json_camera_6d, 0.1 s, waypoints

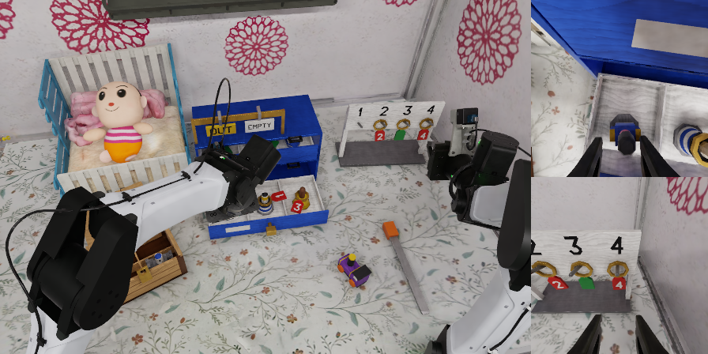R 370 -67 875, -4 -51 86, 100 -4 3, 33. L -84 56 860, -20 16 97, 94 -24 23, 37. Camera 745, 0 -66 -76
{"right": {"position": [0.370, -0.067, 0.875], "rotation": [-0.015, -0.857, -0.515, 0.999, -0.036, 0.031], "gripper": 0.033}, "left": {"position": [-0.084, 0.056, 0.860], "rotation": [-0.268, -0.958, 0.102, 0.943, -0.239, 0.230], "gripper": 0.037}}

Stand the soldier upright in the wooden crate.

{"right": {"position": [0.370, -0.067, 0.875], "rotation": [-0.024, -0.858, -0.514, 0.999, -0.046, 0.029], "gripper": 0.034}, "left": {"position": [-0.082, 0.049, 0.863], "rotation": [-0.276, -0.958, 0.077, 0.943, -0.254, 0.213], "gripper": 0.037}}
